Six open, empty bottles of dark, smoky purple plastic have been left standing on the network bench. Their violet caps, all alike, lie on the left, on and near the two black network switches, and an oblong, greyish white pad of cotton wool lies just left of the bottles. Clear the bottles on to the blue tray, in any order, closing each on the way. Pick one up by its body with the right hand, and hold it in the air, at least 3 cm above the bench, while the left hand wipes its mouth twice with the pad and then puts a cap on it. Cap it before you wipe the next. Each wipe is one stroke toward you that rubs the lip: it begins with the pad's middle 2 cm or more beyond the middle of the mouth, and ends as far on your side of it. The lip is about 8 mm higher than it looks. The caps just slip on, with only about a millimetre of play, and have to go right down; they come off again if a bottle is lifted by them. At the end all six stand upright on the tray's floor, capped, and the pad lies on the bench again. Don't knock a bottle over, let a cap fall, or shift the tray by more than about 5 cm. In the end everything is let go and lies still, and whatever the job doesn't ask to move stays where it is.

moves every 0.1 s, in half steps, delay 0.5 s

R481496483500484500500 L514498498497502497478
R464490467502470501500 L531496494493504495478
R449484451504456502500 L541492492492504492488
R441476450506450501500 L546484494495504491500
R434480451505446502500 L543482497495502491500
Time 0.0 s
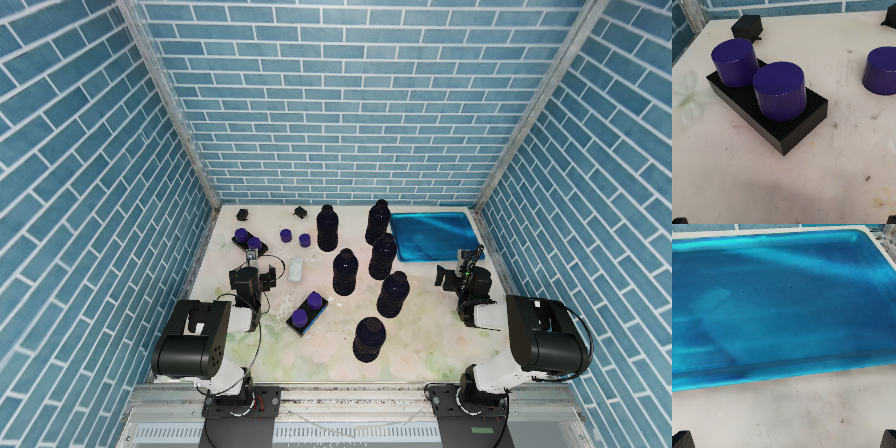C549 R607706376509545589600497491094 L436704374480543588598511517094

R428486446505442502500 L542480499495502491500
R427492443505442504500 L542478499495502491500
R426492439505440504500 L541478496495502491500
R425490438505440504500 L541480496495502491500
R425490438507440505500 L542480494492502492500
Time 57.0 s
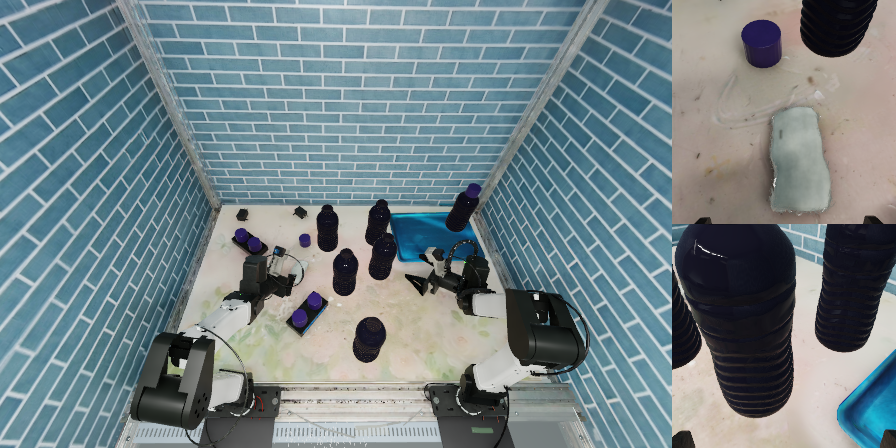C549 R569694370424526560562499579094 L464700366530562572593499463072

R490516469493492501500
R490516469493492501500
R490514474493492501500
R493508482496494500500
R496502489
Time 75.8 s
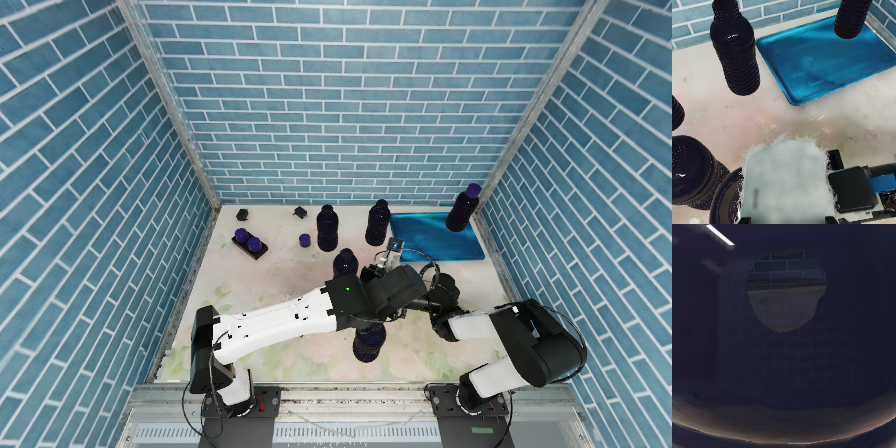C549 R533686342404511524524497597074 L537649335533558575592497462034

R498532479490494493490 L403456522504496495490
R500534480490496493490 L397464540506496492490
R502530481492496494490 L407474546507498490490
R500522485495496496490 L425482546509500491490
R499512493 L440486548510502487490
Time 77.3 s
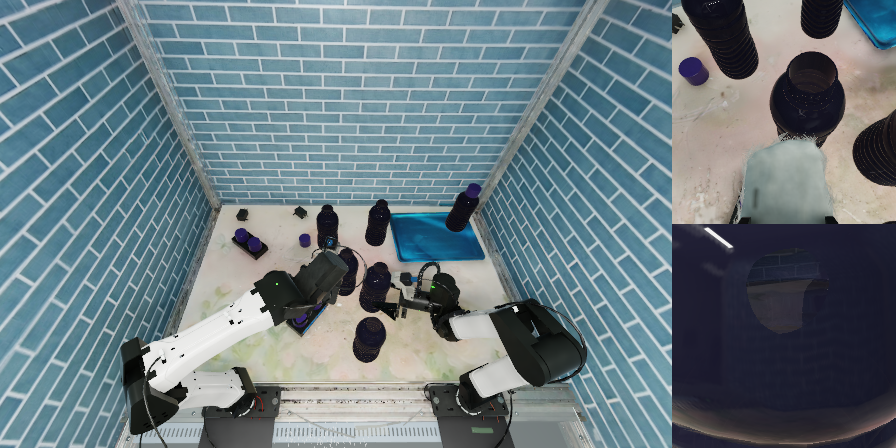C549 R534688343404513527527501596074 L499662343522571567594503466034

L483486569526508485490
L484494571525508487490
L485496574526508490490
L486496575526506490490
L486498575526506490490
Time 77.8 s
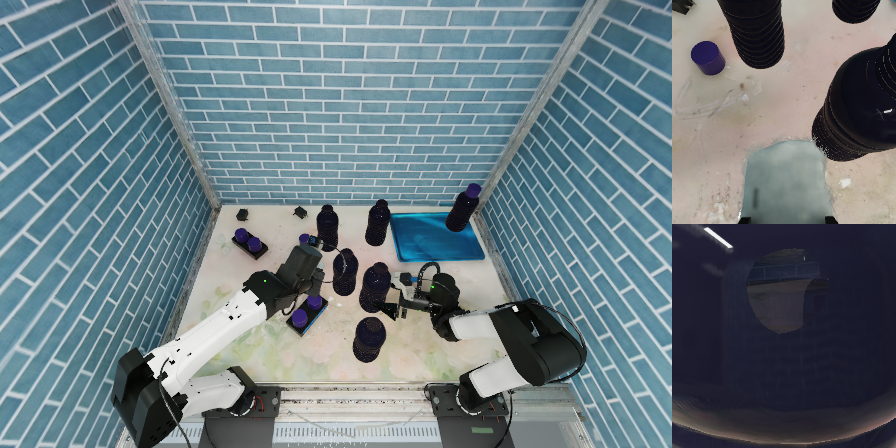C549 R534688343404513527527501596074 L488674352522573565595501467034

L485498579528506491490
L485498579530506491490
L483500578529508493490
L485500579529508493490
L484498580531508494490
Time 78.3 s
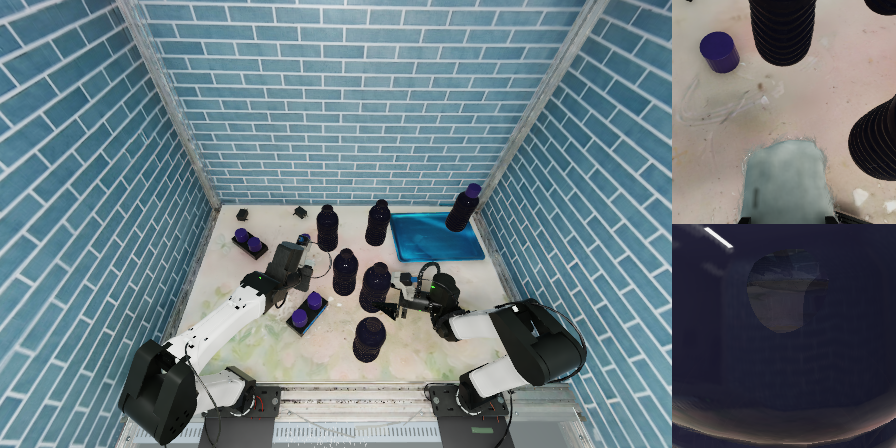C549 R534688343404513527527500596074 L481686361523573564594499467034

L486504575531508494490
L487508573531506494490
L488506571531506494490
L493510565533506495490
L497514560532506497490
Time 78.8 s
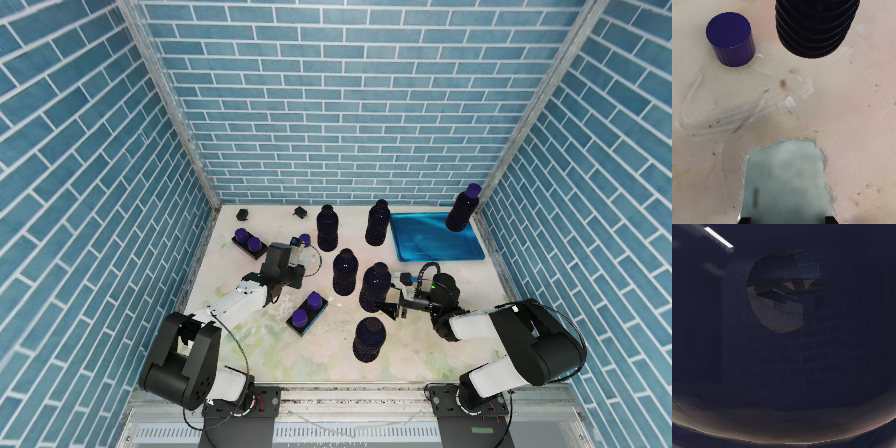C549 R534688343404512527527500596074 L474700369525573564594497466034

L502500554532504497490
L504486550531502499490
L501494533522500501490
L498492523514500502535
L496490518510500502535
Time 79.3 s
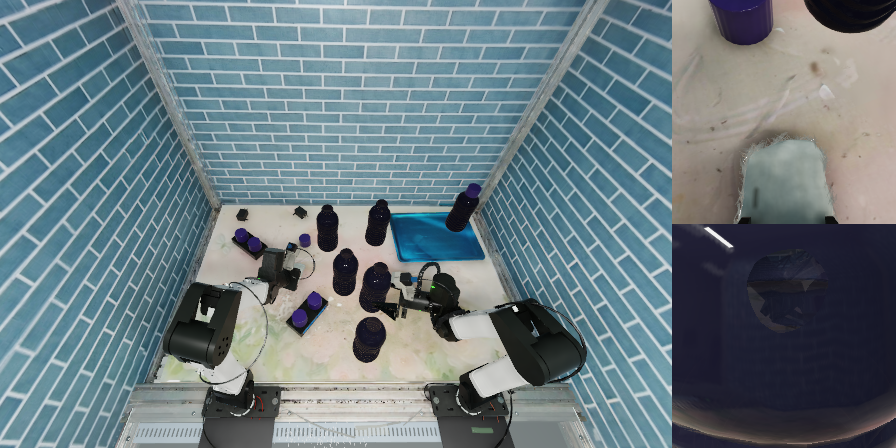C549 R534688343404512527527500596074 L470715375528572563593495465034

L494490513507500503529
L495480517510498502500
L495478517510498502500
L495478517510498502500
L495480517510498502500
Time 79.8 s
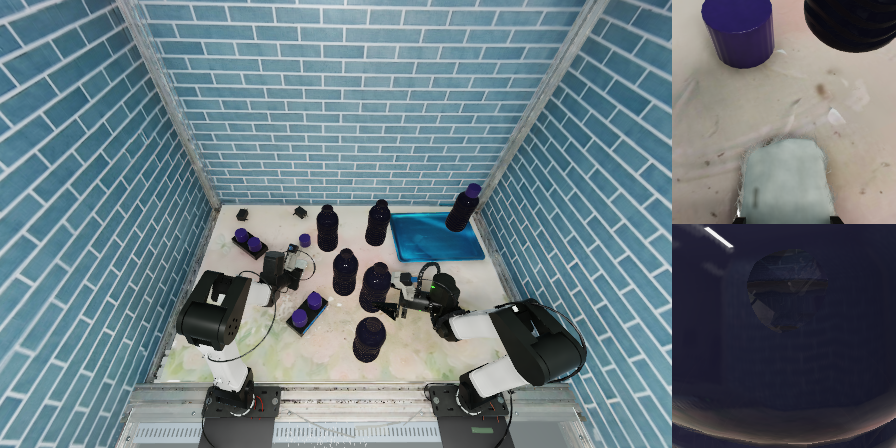C549 R534688343404512527527500596074 L471718379530565569593497462052

L494458513510498502500
L493438506508498501500
L493416506509500500500
L493402510509504500500
L497418540502516501500
L503436567495528502500
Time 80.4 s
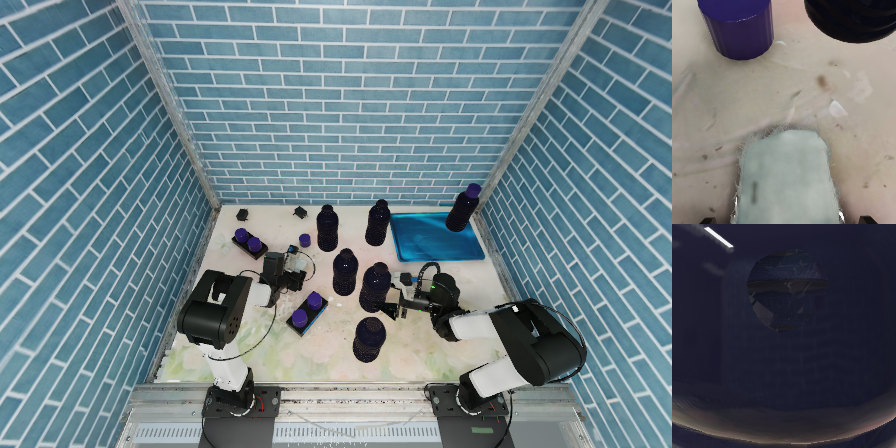C549 R534688343404512527527500596074 L471719379530566569593497462067

L508456565492530503500
L512484556488534503500
L517502540485536504500
L516500542486536502500
L513490539490532502500
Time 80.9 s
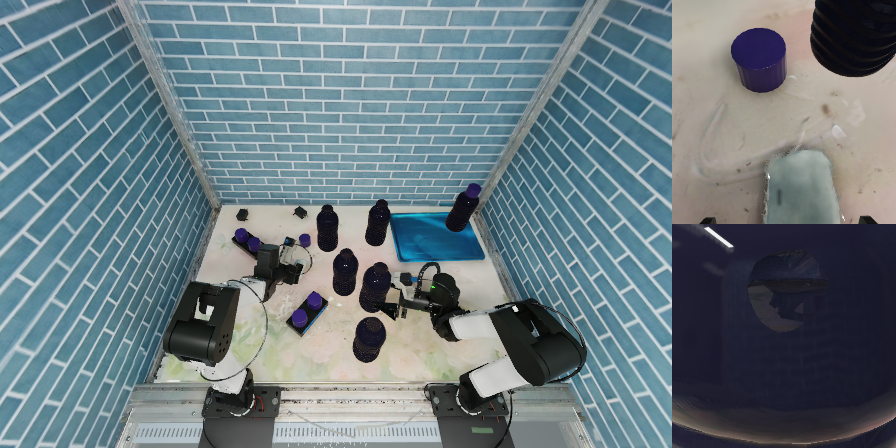C549 R534688343404512527527500596074 L468707383530564571592500461067

L514486522494524499500
L515488515496522500500
L514492513494520499500
L513490521496518498500
L511486520497516497500
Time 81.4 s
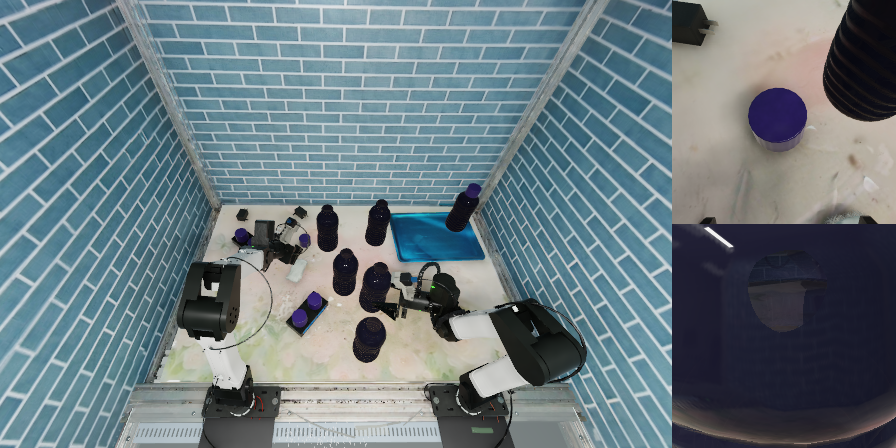C549 R534688343404512527527500596074 L468704397539569561584500446067

L511486516499514497500
L511486516499514497500
L512486518499514497500
L511484516499512497500
L510484511499510497500
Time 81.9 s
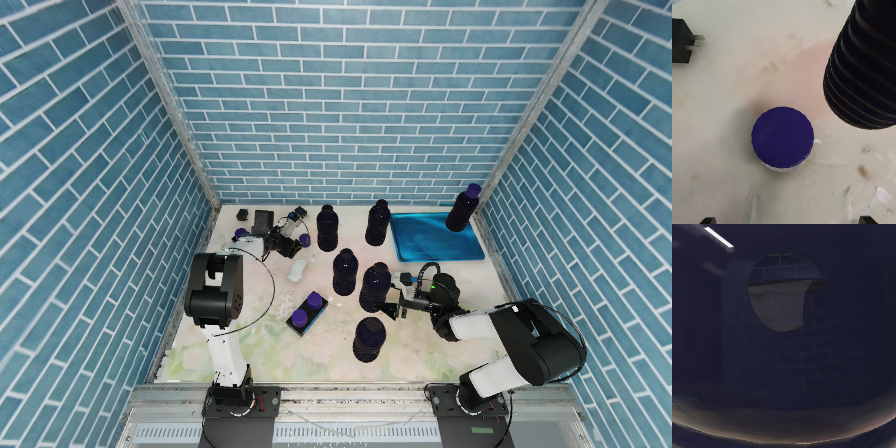C549 R534688343404512527527500596074 L468704401543572555578500438067

L510484502498506495500
L510486502498506495500
L510486502500504496500
L509484504500504496500
L507486503
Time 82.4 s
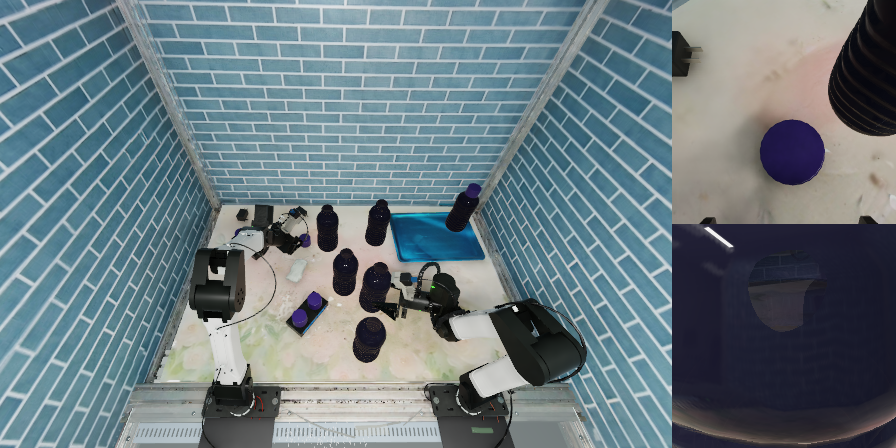C549 R534688343404512527527500596074 L468704404546573552575500434067

L507490503
L504496500
hold
hold
hold
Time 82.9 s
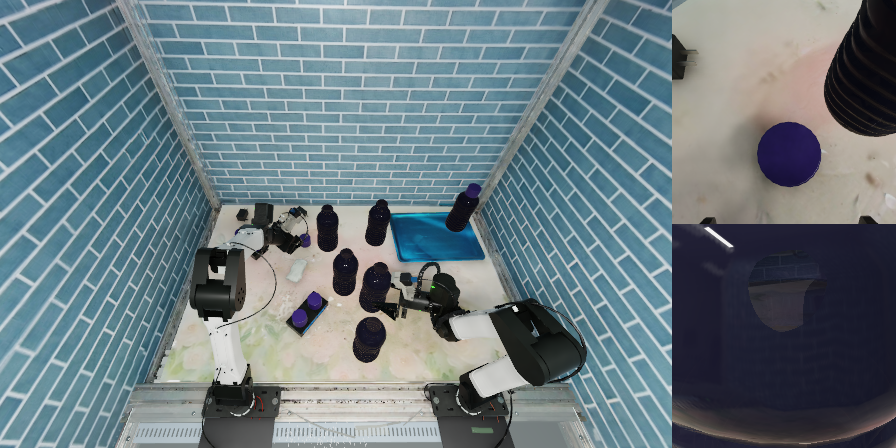C549 R534688343404512527527500596074 L469703405547573550574499432067

hold
L513518515
L524532526
L519532526
L524530526
